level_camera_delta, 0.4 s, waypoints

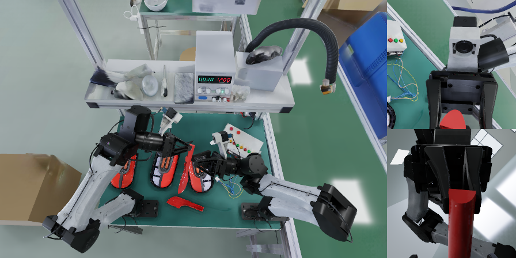R 10 647 253, -95 -31 1, -23 74 63, 54. L -17 617 289, 92 38 2, 31 -72 -62, 18. Camera 971, 1 86 50, 100 -1 0

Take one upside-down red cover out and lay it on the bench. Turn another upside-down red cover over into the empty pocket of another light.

R487500502499501498501 L500500500500500500494
